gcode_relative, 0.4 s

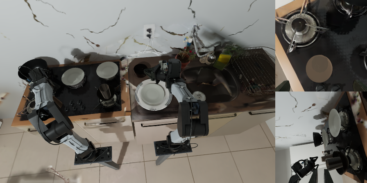R 398 -120 231, 59 76 -26, -18 -19 -96, 11. L 349 483 162, 31 49 -81, 86 -51 1, 87. Camera -150 -34 902, 53 -3 -85, -10 -99 -3

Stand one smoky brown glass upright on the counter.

T1 G91 G1 X7.4 Y13.2 Z19.5 A4.9 B-0.1 C-1.7 S10.5
T2 G91 G1 X0.0 Y0.0 Z0.0 A0.0 B0.0 C0.0 S86.2
